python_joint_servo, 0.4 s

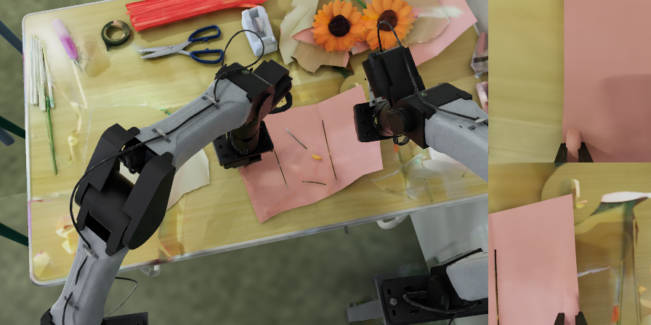R joints 15 85 51 -33 9 13, 321 -249 75, 40 -5 -91, 1 -100 6, 9. L joints -45 134 108 -69 1 -56, 295 5 14, -9 6 -99, 19 -98 -8, 8. Camera -25 22 852, 36 -3 -93, -13 -99 -2
right.servo_j([0.268, 1.490, 0.887, -0.580, 0.155, 0.220])
right.gripper.move(0.009)
left.servo_j([-0.791, 2.345, 1.878, -1.211, 0.025, -0.982])
left.gripper.move(0.008)

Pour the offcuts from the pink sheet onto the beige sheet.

right.servo_j([0.341, 1.471, 0.951, -0.664, 0.192, 0.296])
right.gripper.move(0.002)
left.servo_j([-0.809, 2.279, 1.937, -1.294, -0.030, -0.968])
left.gripper.move(0.002)
